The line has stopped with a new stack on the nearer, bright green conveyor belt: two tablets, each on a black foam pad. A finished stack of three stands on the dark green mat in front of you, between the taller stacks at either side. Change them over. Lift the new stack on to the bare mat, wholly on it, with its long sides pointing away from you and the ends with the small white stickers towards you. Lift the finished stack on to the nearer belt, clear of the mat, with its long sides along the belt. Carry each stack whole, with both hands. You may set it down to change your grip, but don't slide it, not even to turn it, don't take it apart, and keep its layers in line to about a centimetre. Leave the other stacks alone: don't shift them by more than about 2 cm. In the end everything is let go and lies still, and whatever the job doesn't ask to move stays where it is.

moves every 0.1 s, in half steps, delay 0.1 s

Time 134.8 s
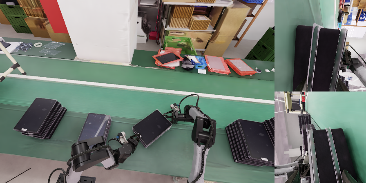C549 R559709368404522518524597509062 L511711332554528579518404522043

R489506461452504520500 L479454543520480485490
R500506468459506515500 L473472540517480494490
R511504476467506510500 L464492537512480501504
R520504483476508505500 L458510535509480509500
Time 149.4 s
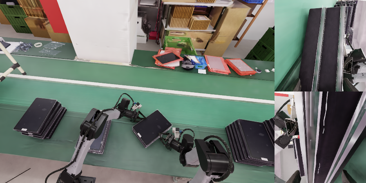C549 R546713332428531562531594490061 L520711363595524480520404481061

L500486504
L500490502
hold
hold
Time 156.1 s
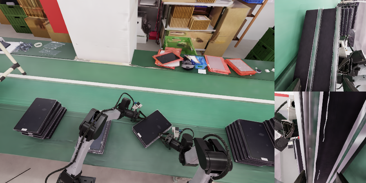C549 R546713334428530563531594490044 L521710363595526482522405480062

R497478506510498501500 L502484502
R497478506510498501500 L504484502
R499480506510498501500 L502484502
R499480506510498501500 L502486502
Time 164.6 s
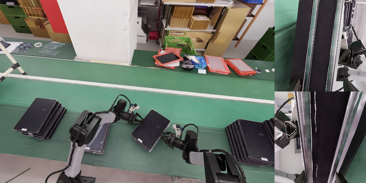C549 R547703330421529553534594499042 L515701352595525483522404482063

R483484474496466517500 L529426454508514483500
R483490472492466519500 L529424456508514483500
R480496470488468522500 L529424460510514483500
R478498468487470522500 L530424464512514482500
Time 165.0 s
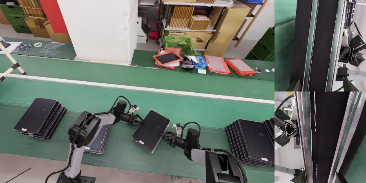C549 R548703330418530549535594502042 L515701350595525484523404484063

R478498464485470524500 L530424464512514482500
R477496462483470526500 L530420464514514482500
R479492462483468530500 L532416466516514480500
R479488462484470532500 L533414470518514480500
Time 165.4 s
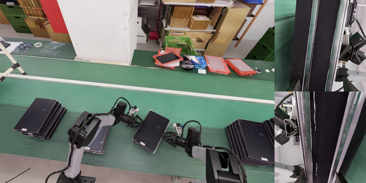C549 R549704330416530545535594503042 L516702349595526485524404486063

R477486460484472532500 L533414470518514480500
R475484459482474532500 L533414472518514480500
R473484461480474533500 L531414472518514480500
R473484461480476535500 L531414474518514480500
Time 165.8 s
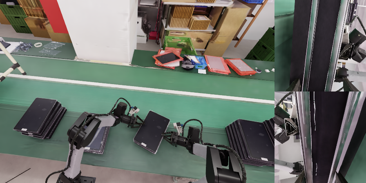C549 R550704330414530542535594505042 L516702348595527485525404486063

R473484461480478535500 L529414476520514479500
R471484459480478535500 L529414476519516478500
R471484459478480535500 L529416476519516478500
R471484461478480535500 L530416478519516478500
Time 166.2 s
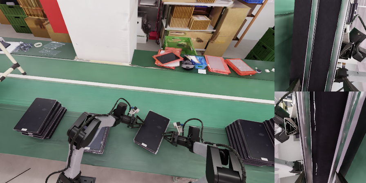C549 R550704330414530541535593506042 L516702348595527485525404486063

R471484461478480535500 L530414478519516478500
R471484461478480535500 L530414478519516478500
R469484461478480535500 L530414478519516478500
R469484461478480535500 L530414478519516478500
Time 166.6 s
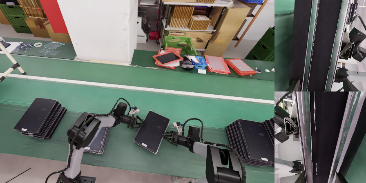C549 R550704330414530541535593506042 L516702348595527485525404486063

R469480457478478539500 L532416468517518478500
R466478456479474541500 L535418459513522478500
R468478455477474543500 L537416457513520478500
R470476453475474543500 L537414459515520478500
R470472453475474545500 L539412459515518478500
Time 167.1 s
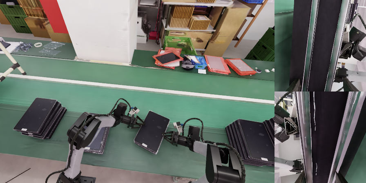C549 R551704330413529539534594506042 L516702347595527485526404488063

R472468453475476547500 L540410461517518476500
R472464455474476550500 L540406463519518476500
R472462455472478552500 L540404463519518476500
R471460457472480552500 L540402467521516475500
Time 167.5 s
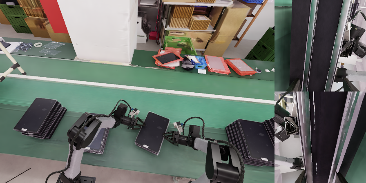C549 R552704331411530535534594507042 L517703345595528485526404490063

R470458453470484554500 L540400467521516473500
R470458453469486556500 L543400471523514473500
R471456457467488556500 L543398473525514473500
R471454461465490559500 L544396477527514473500
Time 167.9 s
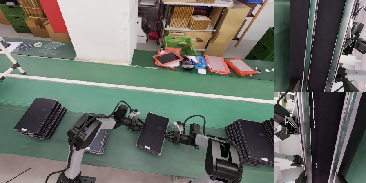C549 R553704330410530533534594508042 L517703343595528484527404492063

R471452463465492559500 L542394479529512472500
R472452465465492559500 L542392481529512470500
R472452465463494559500 L542392481531510470500
R472454465459496559500 L544390485531510470500
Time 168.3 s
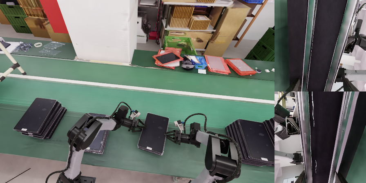C549 R555704332409530529534593511042 L518704342595528485527404494063

R471454463457500558500 L545388487533510470500
R471456461452502556500 L545384493534508468500
R469458461450502554500 L544382497536506467500
R471462463448502553500 L546382498536504467500
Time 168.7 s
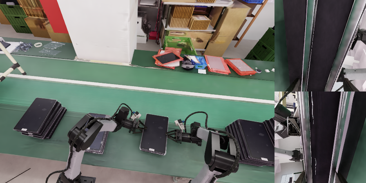C549 R557704332408529527534593513042 L520704340595528484528404496063

R471466461443502549500 L546384500536504467500
R473468459441502547500 L548384498536504467500
R473468457439502546500 L548384498536504467500
R473468457437500544500 L548388500536502467500
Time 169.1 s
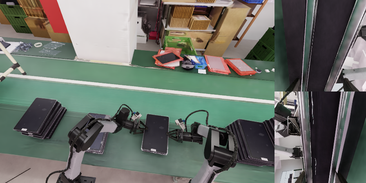C549 R559704332407528524532593515042 L521704339595528485527404496063

R472468455435500544500 L550392500536502467500
R476466453433500542500 L555396501536500465500
R478466450429502543500 L557404501536500465500
R479464446426502541500 L561410501534500466500
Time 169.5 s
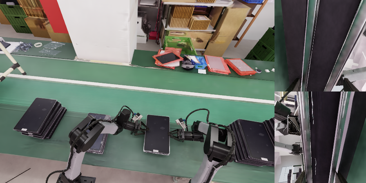C549 R561705332406528519531593518042 L524704337595528487528404498063

R479466444424504541500 L559414503534500468500
R477466444424504541500 L559420503534502468500
R471466447424504541500 L553422506534502468500
R469466447424506539500 L551420508534502468500
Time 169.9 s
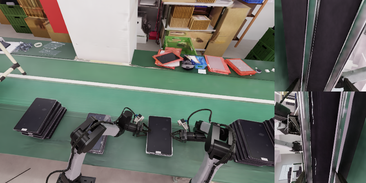C549 R565706331406528518531593519042 L527705335595528488528404499063

R469464447424506539500 L551416508536502467500
R471462447422508542500 L551414508536502465500
R468462450422508542500 L548412510536502465500
R465462448421510544500 L546410511536502465500
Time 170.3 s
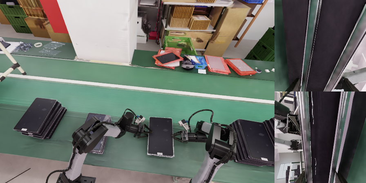C549 R566706330406529517532592521042 L528706334595528488528404499063

R465462448419510544500 L546410511536502465500
R464460450419510544500 L544408513538502465500
R462460450419510544500 L542408513536502465500
R458460453419510546500 L538408516536502465500
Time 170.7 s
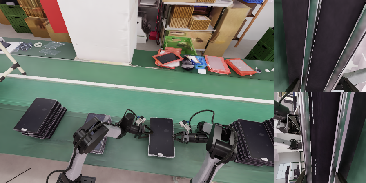C549 R567707329406529517533592521042 L529706333595528488528404499063

R458460453419510546500 L538408516536502465500
R458460453419510546500 L538408516536502465500
R458460453419510546500 L538408516536502465500
R458458453419510544500 L538406516536502465500
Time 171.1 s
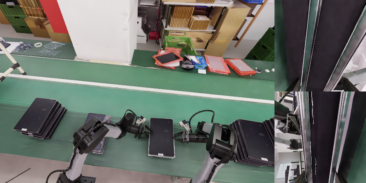C549 R567707329406529517532592521042 L529706333595528488528404499063

R458458453419510544500 L538406518538502465500
R453462459421506544500 L537408522538500465500
R450466466424502541500 L535412526540498463500
R449478464422504542500 L537418522540502463500
R447486458420506542500 L536422516540506463500
R446490450420506540500 L536426512540508463500
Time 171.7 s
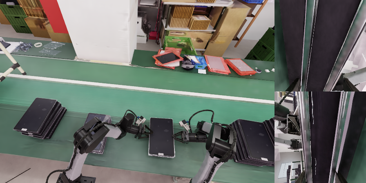C549 R568708330406529516532593518042 L530707333595528489528404499063

R445494446420506540500 L533428508540510461500
R443494442420506540500 L533430504538512463500
R442496440422504540500 L532432500536514463500
R442496438424502539500 L530434500536512465500
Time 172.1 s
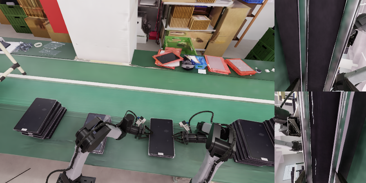C549 R568710330406529517531594512042 L530709333596526488526403498063

R442494438428500537500 L530436500534512468500
R442492438430500537500 L530434500535510470500
R442494436430498537500 L530440500533510472500
R442496436430496535500 L530446500531510472500
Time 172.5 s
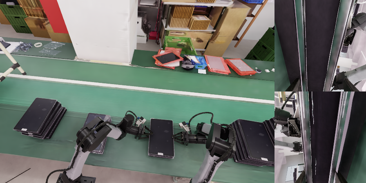C549 R568710329406528517530595510042 L529709333596525488525403496063

R444496434430496535500 L528450501531510474500
R442496435430496535500 L528448501531508474500
R442496436430496535500 L528450501529508474500
R442496436429496533500 L530450500529508476500
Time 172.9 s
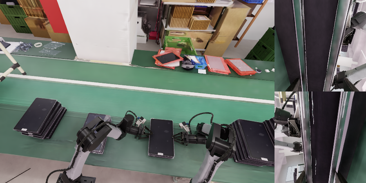C549 R568711329405528518530595510042 L529709333596524487524403495063

R442496436429496533500 L530450500529508476500
R442496436429496533500 L530450500527506477500
R442496436429496533500 L530450500527506477500
R442494436429496533500 L530450500527506477500
R442496436429496533500 L528450501527506477500
R450494438431496532500 L520462512524502483500
R458492439433498530500 L509474523519496488500
R467492442435500528500 L500486532513492494500
R473490443437500526500 L491500543510486501500
R479492444438502524500 L481516545505484505500
R483492446440502523500 L472532548499480510500
R483492446440502523500 L472532548497480510500
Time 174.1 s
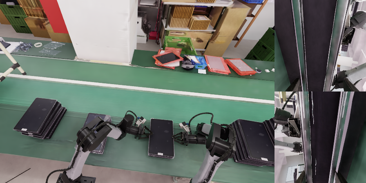C549 R568711329406527518529595510042 L529709333596524487523403494063

R481492446440502523500 L477528543499482510500
R479490446440502523500 L479526541501484510500
R483492456450502520500 L485520530501488506500
R484494464460502517500 L493514523501490506500
R486496469467500514500 L496510519500490504500
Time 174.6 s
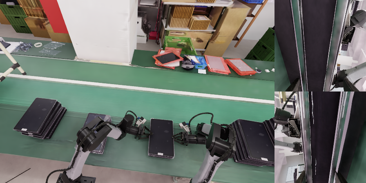C549 R568711329406527518529595510042 L529709333596524486523403494063

R487496473469500514500 L494508521500490504500
R486496471469500514500 L494510521500490504500
R486496471469500514500 L494510521500490504500
R486496471469500514508 L495510523500490504500
R486496471469500514500 L495510523500490504500
R486496471469500514500 L495510523500490504500
R486492469465500514500 L493510525502490504500
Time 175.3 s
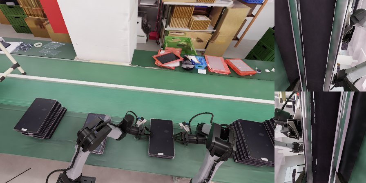C549 R568711330406528518530595511042 L529709332596524485523403494063

R486492469467500514500 L495510525502490504500
R486492469467500514514 L495510523502490504500
R486492469467500514500 L494508521500490504500
R486488471467500514496 L498508514500494502500
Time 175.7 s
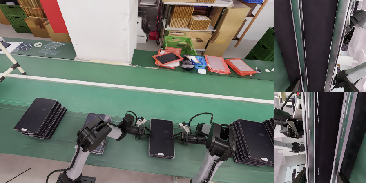C549 R568712329406528518530595510051 L529710333596524487523403494063

R487486475471500512488 L497506512
R487484475471500514493 L497506508
R487478477473502513500 L497504506
R490478481475502513500 L498504502
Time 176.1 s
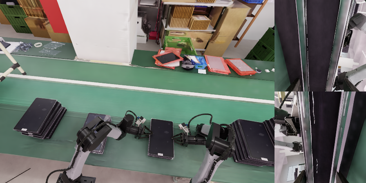C549 R568713328405527517529595508044 L529710334596525489524403494063

R490478483477502511500 L498506502
R492478487479502511500 L500504500
R493480489483502508500 L500504498
R495482491485502508500 L500504498
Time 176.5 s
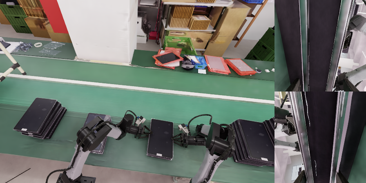C549 R567712327405526516527596503044 L529710335596525489524403494063

R498486496491502505500
R500490500
R502494504500502500508
R503498506502502500508
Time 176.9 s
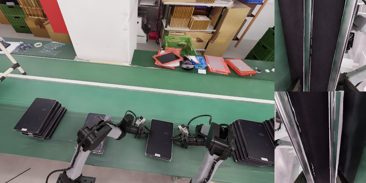C549 R566710325404524514524597496048 L529711335596525489525403495063

R503500506
R504500503
R504500503
R502500504
R507500509510500497505 L501496494
R510502515515500494505 L503494490500504498500
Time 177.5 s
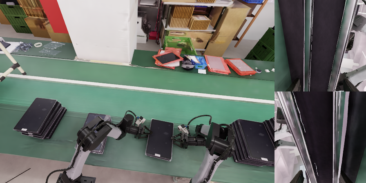C549 R566710325404524514524597496053 L529711335596525489525403495063

R514502518521500491500 L504492485
R517502524527498489500 L504490483500506496500
R519504528533498488500 L504490481500506496500
R520504530533498488500 L502490484500506496500
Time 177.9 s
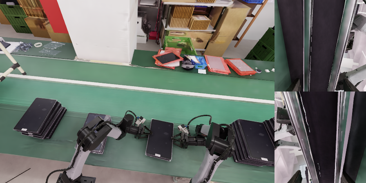C549 R566710326404524514524597497057 L529710334596525488524403495063

R517502526529500488500 L502492484
R515502524525500491500 L502492486
R515502522525500491500 L502494486
R515502522523502491500 L502494486
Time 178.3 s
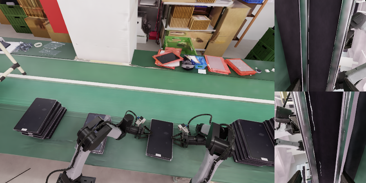C549 R566710326404525514525597500057 L529710334596524487523403494063

R515502522523502491500 L502494486
R513502521521500491500 L503494488
R510500519519500494500 L501494488
R508500515515502494500 L501496490
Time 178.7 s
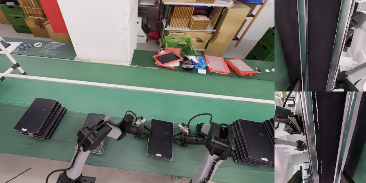C549 R567711328405527515528596507058 L529710333596523487523403494063

R505496507508502499500 L501496494
L500494498
R499514488496496498500 L500494498
R496516484492496497500 L502494498
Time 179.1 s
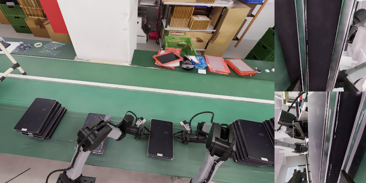C549 R568709331405525520528595513058 L529710333596523486523403495063

R496516484492496497500 L500496498
R496516484492496499500 L500496500
R496512486492496499500 L500494500
R499510490492496499500 L500494500
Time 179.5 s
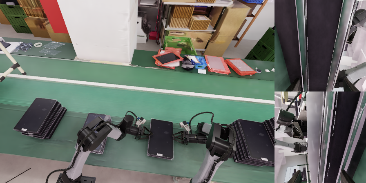C549 R568710330405526519529595513058 L529710332596523486523403495063

R499508492494498501500 L500496500
R497506494 L500496500
R498504496 L500496502
R498504496
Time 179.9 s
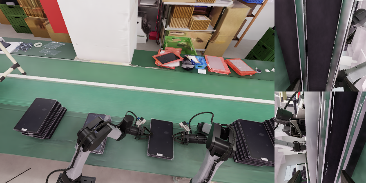C549 R568710329405527517529595512058 L529710332596523486523403495063

L500496502
hold
hold
hold
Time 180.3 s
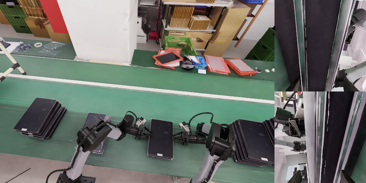C549 R568711329405527517529595511058 L529710332596523486523403495063

hold
R506502499500500500505 L496502500
R510504501500500500505 L492504499
R520506500 L484506500
R526504501 L476506505
R534498502508498497500 L467504510
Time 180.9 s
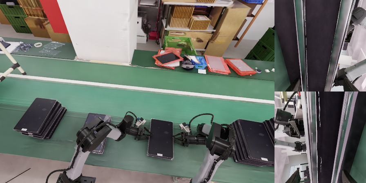C549 R569712328405526517528596508062 L528710331596523485523403495063

R538494501508498497500 L461502513
R537482504507498495500 L456498521504492500500
R535470506507500491500 L455496526504486503500
R520450514506502485500 L451486532507480507500
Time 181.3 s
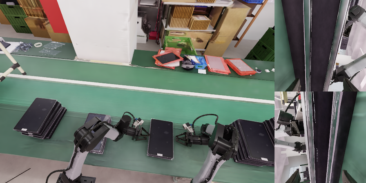C549 R575711328405527519528596508062 L523709330596523485523403497063

R511430523508502479500 L446478541509476511500
R494408537509504473500 L434470554510470519500
R484400548510506469500 L423468564511466525500
R466412554510506469500 L415470565510464529500
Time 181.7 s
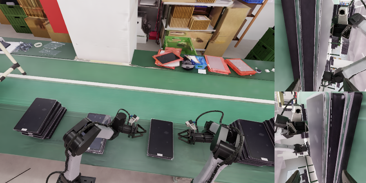C549 R576700331409535521537593506062 L516699335596526497526404493063

R459424559509508471500 L411476561506464530500
R459440559509510475505 L410490555502468530500
R461450557509510477505 L413498549500472530500
R466458554510510481500 L423502544499476528500
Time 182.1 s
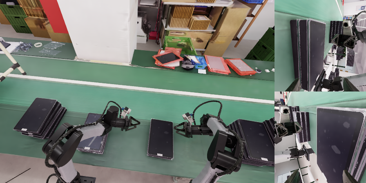C549 R568692336413545521547588506065 L506689342594533511534406491063

R462462553512510482500 L425492545503478524504
R456462552514510482500 L423480548505478522500
R452460550516510484500 L423476548506478519500
R444460551518510486506 L419474546506478517500
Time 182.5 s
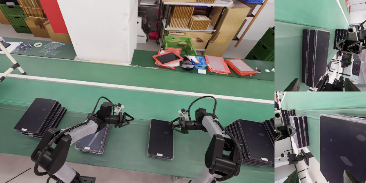C549 R560688341418552523554584502066 L494683348589540522543410493066

R440464554520510485506 L416476542506480517500
R440466556521510487500 L418480540504480516500
R434468556523510489500 L416480538504482516506
R430468557525510491500 L414478537504482514506
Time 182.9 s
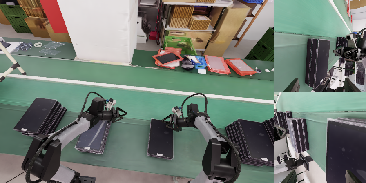C549 R550688345421556523558582500072 L485678352585543531547412493067

R430468553525510493500 L414480535504482514500
R426468551528512497507 L411482531503484512500
R424466552530512498507 L411484527503486510500
R425466549530512500500 L412486523503486506500
